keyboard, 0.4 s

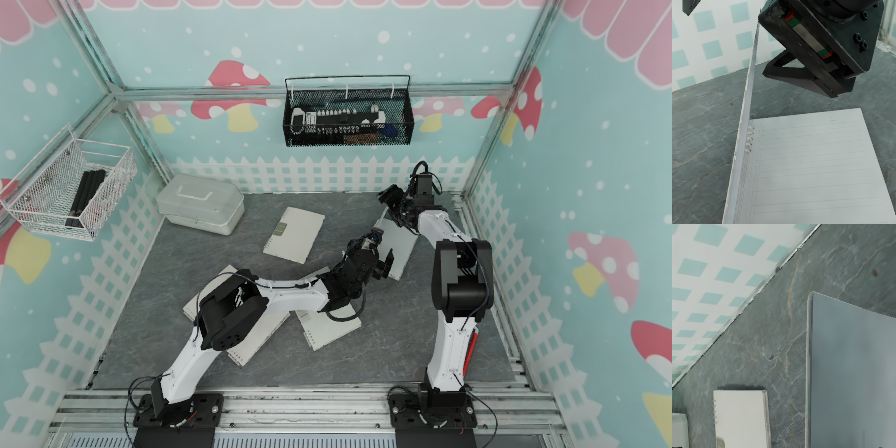R 155 727 683, -40 58 71, 57 76 -30, 75. L 112 740 525, 42 26 87, 89 7 -45, 86. Camera 882, 0 77 64, 100 1 0

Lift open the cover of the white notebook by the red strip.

R> r1 L> d6 f5 w15 x31
